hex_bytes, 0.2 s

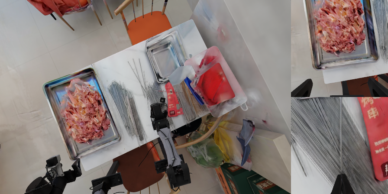R 99 979 -40, 11 95 30, 97 -4 -22, 2. L -381 717 -294, -11 90 43, 96 -1 26, 92. Camera 1031, 0 100 5, 100 0 0

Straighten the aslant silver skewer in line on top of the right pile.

8327F680C8A0801660FFF800800800800800800000
